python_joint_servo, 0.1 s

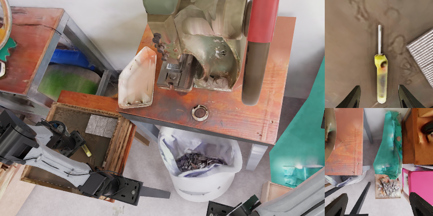R joints -41 90 110 -88 -17 -36, 276 -391 320, 46 -2 -89, -2 -100 1, 92. L joints 67 117 39 -3 2 13, 118 487 -94, 10 15 -98, 81 -58 0, 56. Camera 43 -188 870, 29 32 -90, 25 -93 -25
right.servo_j([-0.711, 1.576, 1.923, -1.527, -0.296, -0.635])
right.gripper.move(0.092)
left.servo_j([1.173, 2.033, 0.685, -0.050, 0.033, 0.221])
left.gripper.move(0.056)

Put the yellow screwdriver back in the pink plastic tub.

left.servo_j([1.167, 2.130, 0.690, 0.014, 0.040, 0.214])
left.gripper.move(0.057)
